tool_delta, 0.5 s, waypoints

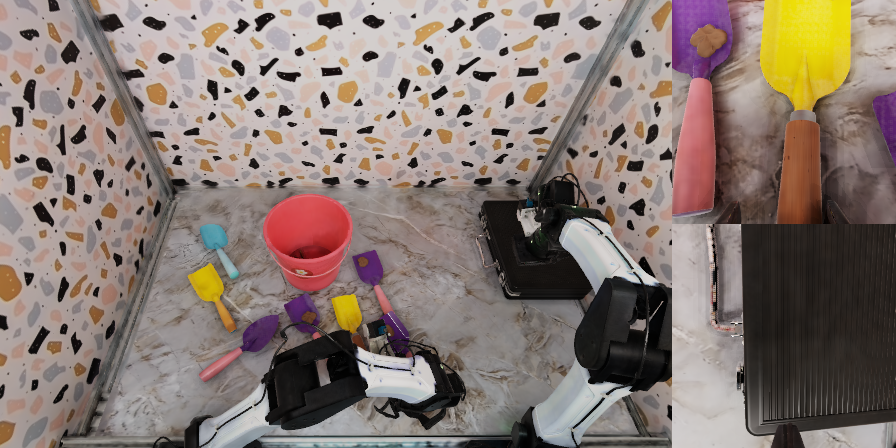R 458 741 531, 16 93 33, 98 -18 1, 0. L 62 847 328, -43 62 65, 89 20 40, 40. Camera 876, 0 76 65, 100 0 0

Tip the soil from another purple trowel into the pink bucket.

R500500500500500500500 L528490461489489541507
